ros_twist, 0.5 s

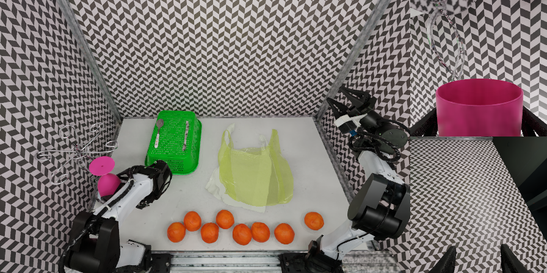R 401 -343 457, 62 73 30, -15 -26 95, 50. L 216 412 198, 20 94 -27, -96 24 12, 91. Camera -120 67 903, 63 1 -78, 0 -100 -1

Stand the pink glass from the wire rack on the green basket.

right_twist: {linear: {x: 0.000, y: 0.000, z: 0.000}, angular: {x: 0.00, y: 0.00, z: 0.00}}
right_gripper: {position: 0.050}
left_twist: {linear: {x: -0.001, y: 0.000, z: 0.002}, angular: {x: 0.00, y: 0.01, z: 0.00}}
left_gripper: {position: 0.071}
